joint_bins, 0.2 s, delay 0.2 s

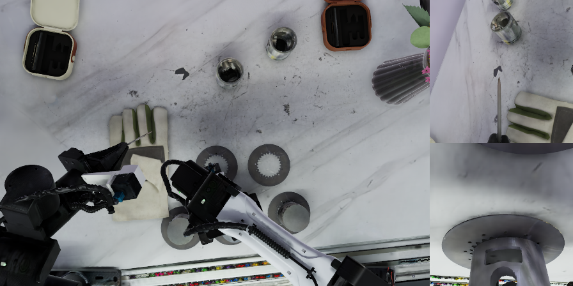R joints 55 116 82 -74 -12 35, 137 -39 40, -37 -13 -92, 32 -95 0, 85. L joints -13 59 42 -19 23 57, 296 164 193, 62 -56 -55, -78 -33 -53, 2. Camera 274 12 865, 5 -2 -100, -1 -100 2

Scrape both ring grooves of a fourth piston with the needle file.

123 115 144 110 131 119 232 128 128 128 128 128 128 0
